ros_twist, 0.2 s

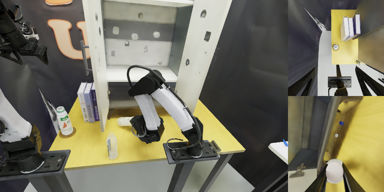R 281 -134 131, 94 -11 -33, -35 -33 -88, 31. L 272 356 494, 45 -2 -89, 0 -100 2, 92. Camera -320 -18 683, 84 -15 -52, -14 -99 7

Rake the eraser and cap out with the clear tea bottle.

right_twist: {linear: {x: 0.150, y: -0.046, z: -0.125}, angular: {x: 0.44, y: -0.25, z: -0.64}}
right_gripper: {position: 0.000}
left_twist: {linear: {x: 0.000, y: 0.000, z: 0.000}, angular: {x: 0.00, y: 0.00, z: 0.00}}
left_gripper: {position: 0.092}
